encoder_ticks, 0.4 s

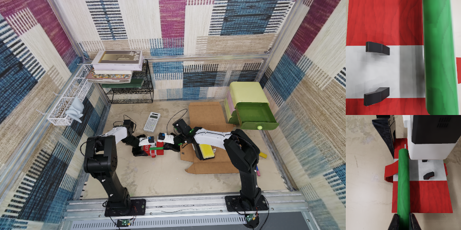R joints 44 116 77 -14 -34 -34, 292 101 79, -4 75 -66, 100 1 -5, 13. L joints 1 105 63 -46 30 90, 313 223 30, 0 -50 -87, -100 -1 0, 79. Camera -109 46 883, 63 0 -78, -3 -100 -3
2546,3366,2927,1884,1660,1660,13,2056,3248,2760,1524,2387,3074,79

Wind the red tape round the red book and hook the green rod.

2532,3397,2953,1905,1651,1638,0,2055,3269,2732,1562,2387,3070,37
